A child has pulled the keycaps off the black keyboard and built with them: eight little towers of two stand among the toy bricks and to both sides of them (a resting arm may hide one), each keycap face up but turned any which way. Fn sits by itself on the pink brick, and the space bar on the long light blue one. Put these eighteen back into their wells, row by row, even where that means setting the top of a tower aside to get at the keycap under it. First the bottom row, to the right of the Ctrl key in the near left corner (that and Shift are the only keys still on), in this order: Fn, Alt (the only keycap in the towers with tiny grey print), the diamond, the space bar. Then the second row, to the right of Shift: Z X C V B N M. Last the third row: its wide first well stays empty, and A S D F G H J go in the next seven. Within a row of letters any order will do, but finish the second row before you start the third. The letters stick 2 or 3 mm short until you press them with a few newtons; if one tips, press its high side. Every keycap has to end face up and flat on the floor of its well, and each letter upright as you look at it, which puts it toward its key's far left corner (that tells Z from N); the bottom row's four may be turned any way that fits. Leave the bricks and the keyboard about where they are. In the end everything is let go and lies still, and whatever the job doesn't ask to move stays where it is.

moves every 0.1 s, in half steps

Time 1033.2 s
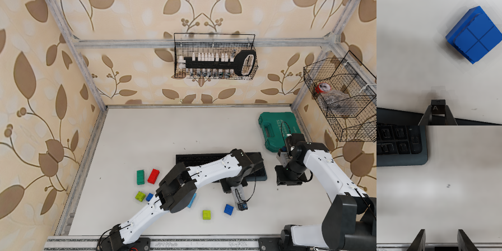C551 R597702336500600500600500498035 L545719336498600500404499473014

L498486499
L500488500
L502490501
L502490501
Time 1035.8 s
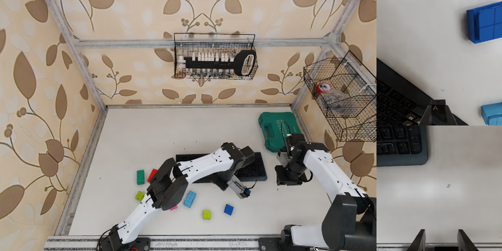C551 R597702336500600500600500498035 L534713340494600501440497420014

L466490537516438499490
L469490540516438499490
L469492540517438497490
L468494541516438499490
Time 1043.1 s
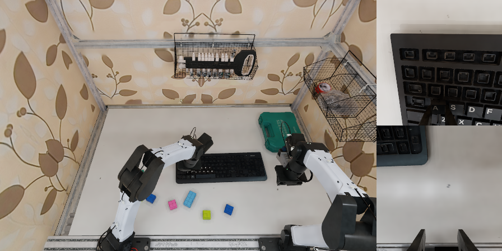C551 R597702336500600500600500498035 L498720364484597520599516505014

L503502492
L503502492
L503502492
L503502492
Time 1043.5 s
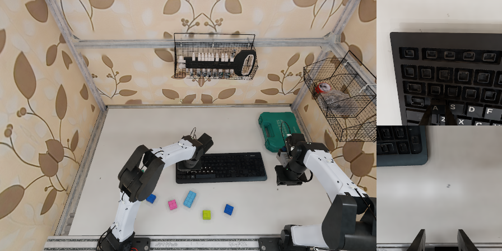C551 R597702336500600500600500498035 L498721363484597520599516506014

L502502494
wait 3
L501502498
L503504500
L501506498497502498500
L500506500493502493500
L500508500488502486500
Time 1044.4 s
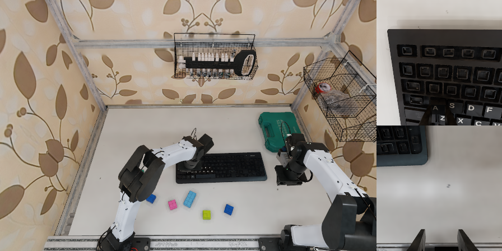C551 R597702336500600500600500498035 L498721363484597520599515505014

L500508500483504483500
L502508501479504478500
L503506500477506477500
L503504500479506478500
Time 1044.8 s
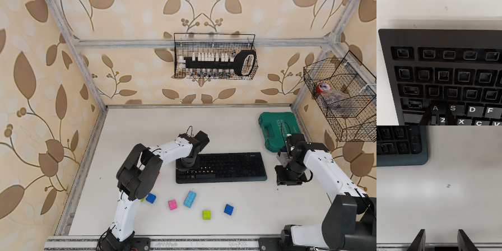C551 R597702336500600500600500498035 L498722363492599512600508504014

L503502500481506479500
L503502500486504485500
L503502500490504490500
L503502500493504493500
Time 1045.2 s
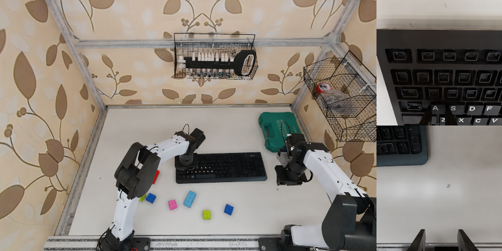C551 R597702336500600500600500498035 L498722363498600507600502504014

L504502501495504494500
L504502501496504495500
L504500501
hold
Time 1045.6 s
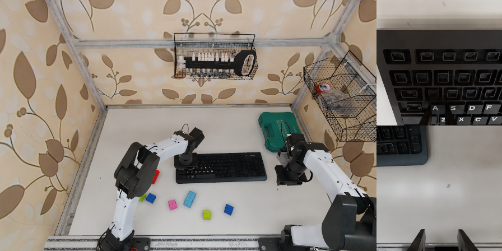C551 R597702336500600500600500498035 L498722363500600505600500503014

hold
hold
hold
hold
